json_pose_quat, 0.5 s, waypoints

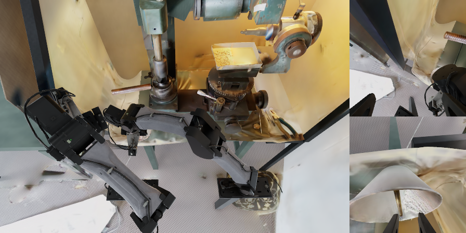R 248 225 77, 41 12 -90, 1 99 14, 27. L 138 334 322, 61 33 -71, 47 -88 0, 92. Camera -155 38 823, 53 1 -85, -1 -100 -2
{"right": {"position": [0.248, 0.225, 0.077], "rotation": [0.208, 0.019, 0.976, 0.065], "gripper": 0.027}, "left": {"position": [0.138, 0.334, 0.322], "rotation": [0.094, -0.898, -0.226, -0.366], "gripper": 0.092}}

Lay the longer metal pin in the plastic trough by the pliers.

{"right": {"position": [0.254, 0.217, 0.056], "rotation": [0.201, 0.027, 0.978, 0.057], "gripper": 0.028}, "left": {"position": [0.137, 0.334, 0.322], "rotation": [0.093, -0.898, -0.227, -0.366]}}
